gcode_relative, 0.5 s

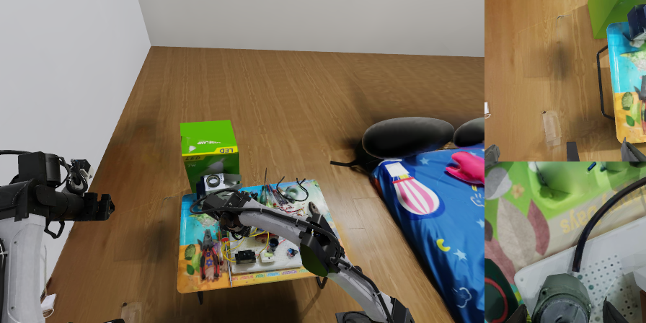R 344 27 43, 35 -10 -93, -34 -94 -3, 56. L 277 409 315, 48 -1 -88, -3 -100 0, 92. Camera -106 27 887, 67 -3 -74, -6 -100 -2

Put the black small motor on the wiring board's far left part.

T1 G91 G1 X1.1 Y1.3 Z14.7 A0.6 B-0.7 C-0.1 S56.7
